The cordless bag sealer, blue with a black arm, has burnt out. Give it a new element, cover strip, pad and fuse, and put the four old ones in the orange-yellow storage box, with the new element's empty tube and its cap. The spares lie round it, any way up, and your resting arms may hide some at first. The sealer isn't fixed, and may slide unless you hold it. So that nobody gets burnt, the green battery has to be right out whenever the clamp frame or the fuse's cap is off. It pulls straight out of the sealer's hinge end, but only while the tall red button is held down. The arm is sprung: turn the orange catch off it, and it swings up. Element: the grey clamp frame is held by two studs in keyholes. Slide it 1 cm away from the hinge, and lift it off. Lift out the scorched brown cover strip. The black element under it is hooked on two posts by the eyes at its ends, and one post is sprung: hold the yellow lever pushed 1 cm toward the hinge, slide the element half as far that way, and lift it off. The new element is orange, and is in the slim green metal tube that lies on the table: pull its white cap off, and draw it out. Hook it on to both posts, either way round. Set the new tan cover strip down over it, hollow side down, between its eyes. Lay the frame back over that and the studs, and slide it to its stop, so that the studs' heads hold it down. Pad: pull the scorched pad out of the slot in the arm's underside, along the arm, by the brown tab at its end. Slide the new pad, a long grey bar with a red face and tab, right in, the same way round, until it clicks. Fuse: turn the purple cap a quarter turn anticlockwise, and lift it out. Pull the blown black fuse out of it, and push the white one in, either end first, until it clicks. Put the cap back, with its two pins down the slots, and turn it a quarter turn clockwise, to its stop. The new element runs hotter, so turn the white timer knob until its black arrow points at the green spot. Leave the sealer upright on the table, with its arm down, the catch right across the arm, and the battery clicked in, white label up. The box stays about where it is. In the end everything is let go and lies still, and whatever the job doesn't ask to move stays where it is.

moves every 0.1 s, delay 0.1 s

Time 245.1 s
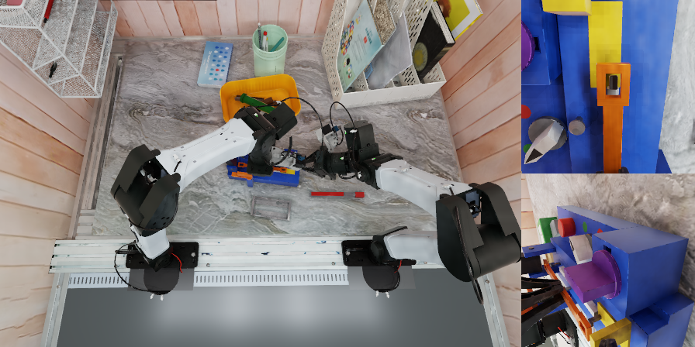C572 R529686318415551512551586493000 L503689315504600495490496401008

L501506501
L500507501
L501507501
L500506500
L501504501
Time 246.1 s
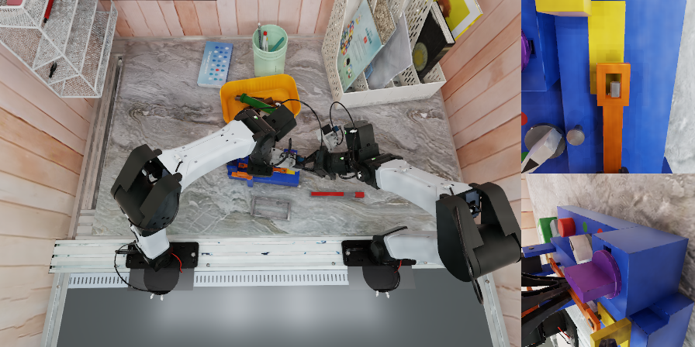C572 R529686318415552512551586493000 L504691315505600496490496401008

L500503500
L500503500
hold
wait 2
L500501500500500500514
L500501500500500500513
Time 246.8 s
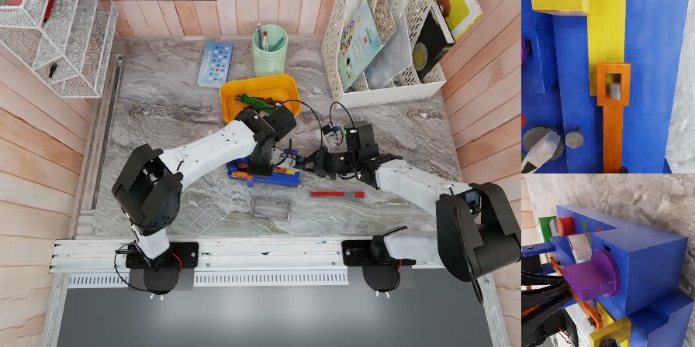C572 R529686318415552512551586493000 L504692315505600495490496401012

L500500500500500500509
hold
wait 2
R503500500500499500500 L494486497499498503500
R507501499 L488474494497495505500
R511504493498497498500 L482464509498487507500
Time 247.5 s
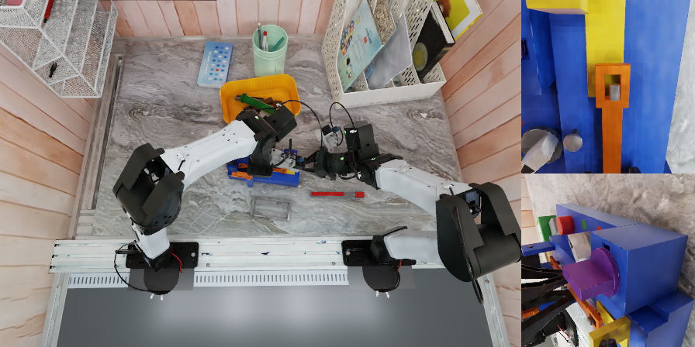C572 R529686317415552510551586493000 L503691315503600494491494401020

R514507487497495497500 L476460525500478509500
R521501486502492495500 L469463544502470511500
R528494488508490495500 L464473553502466513500
R530485494518485492500 L463482550501467514506
R527480498527480489500 L465485545500469514506
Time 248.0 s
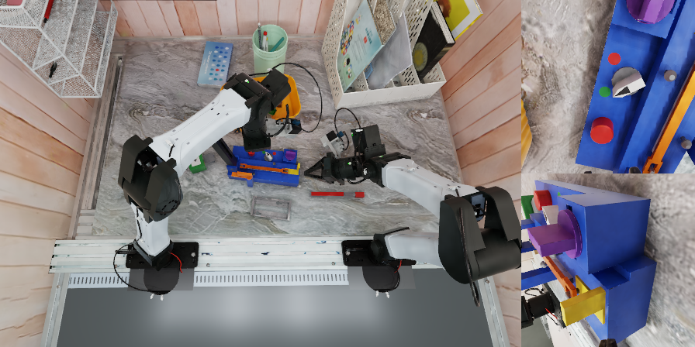C572 R537687313417556505556583499000 L497677334499600497525498403023

R524481498531475485500 L467486538501470512505
R525485496533473482500 L468486535503469511500
R527489496534472479500 L458488524502465511500
R529489496535472478500 L451489516502462511500
R529489496535472477500 L437491502501459512505
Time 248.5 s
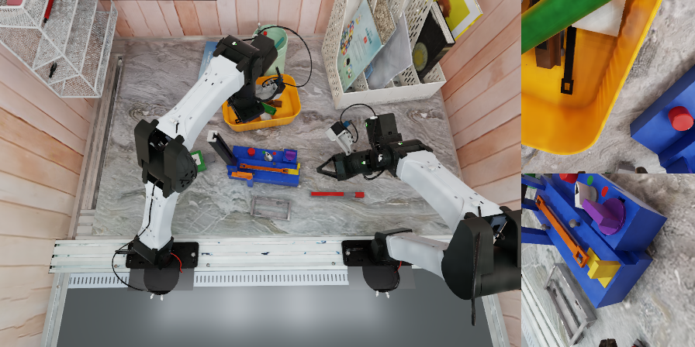C572 R544678313427568505560560554000 L485673350492600498565504424028

R530488497536472477500 L429492493500456513505
R529488497535473478500 L424490486500456513505
R529487498534474479500 L423481484502456513500
R526487499529479481500 L425478485505460511500
R523486499525483483500 L427480486506463511500
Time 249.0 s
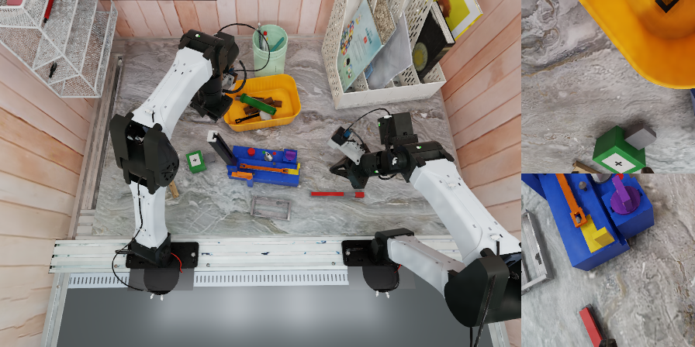C572 R551673311439578513547522586000 L460674348484598487592510463034

R519489500518488486500 L433488484507469509505
R516492501513492489500 L439493486509475507505
R513495503508496492500 L448499479510481505500
R510496503505499494500 L453501476511485503500
R508496504503501495500 L462505471511481506500
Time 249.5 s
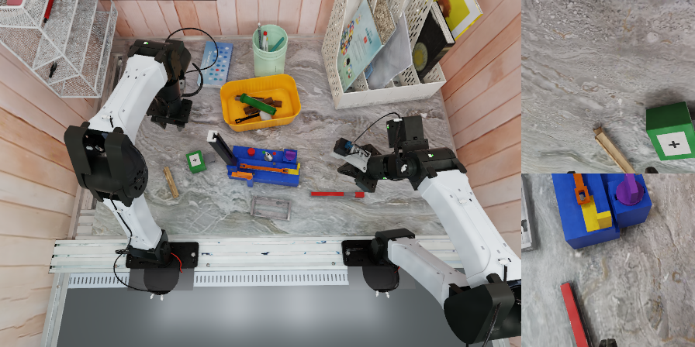C572 R554671310444581518536504593000 L436676338484597483599515496038

R507496504502502496500 L468508470512475509500
R507496504502502497500 L485516470510471514500
R507495504502502497500 L498522469509469517500
R505496503501502498500 L507523474506473519500
R503497502 L513522477505478519500
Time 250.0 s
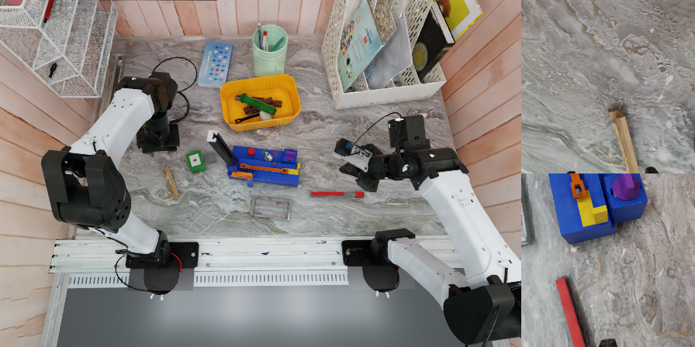C572 R555670310446582520537501593000 L432686323479596480593526527038

R502499501 L508513486505484516500
L502510490504488514500
L496504496503492511500
L493500498502495509500
L492498499501497508500
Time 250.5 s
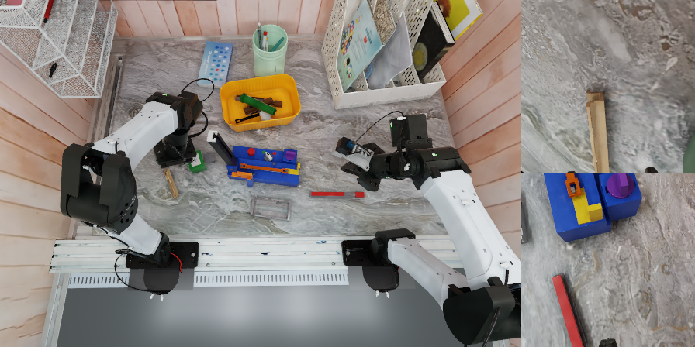C572 R556670311447582521538501593000 L436691319473594479585534540038

L492497499501499507500
L492497498500500507500
L493496498500501506500
L494497498500501505500
L496498497499501504500
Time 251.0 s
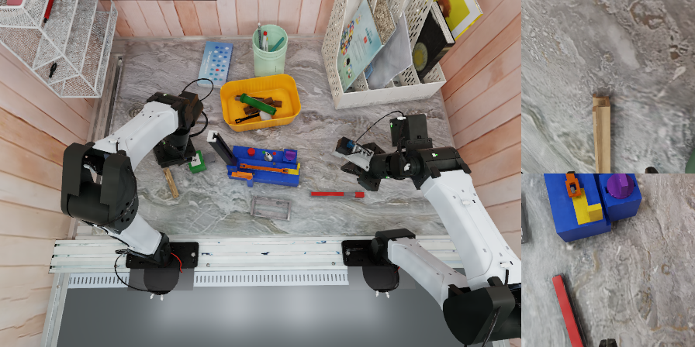C572 R556670311447582521538501593000 L435691320469593481583536542038

L497498497499501503500
L498498497
L499499497
L499500497
L500500498
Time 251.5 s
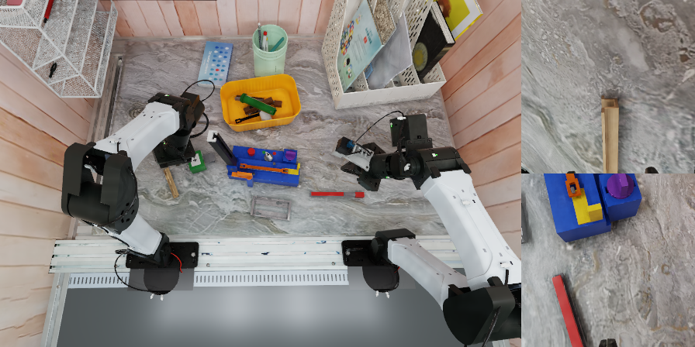C572 R556670311447582521538501593000 L434691319466592480582539541038

hold
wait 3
L497508503501499499500
L494516504503498498500
L491522502502499499495
L489524501501499499495
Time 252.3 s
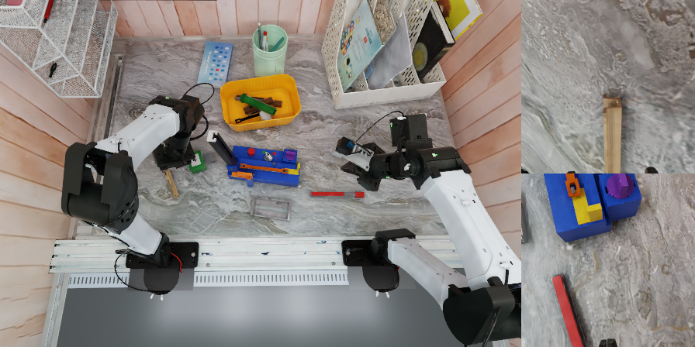C572 R556670311447582521538501593000 L432694317466592479582540542037

L490521502
L491519503
L493515505
L495513507
L496509508502501500495
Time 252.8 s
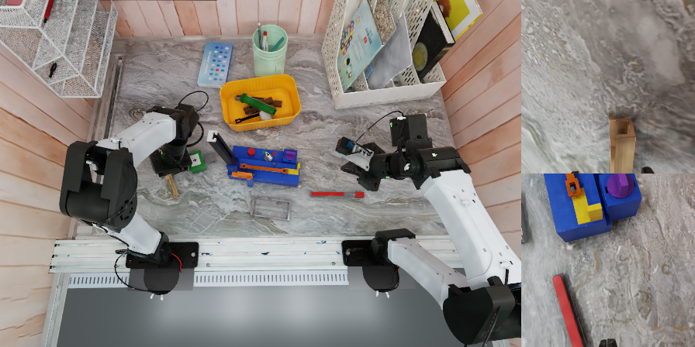C572 R556670311447582520538501593000 L430699315467592478582539542034

L497507506501500500495
L497505505
L497504505
L498504505
L498504505
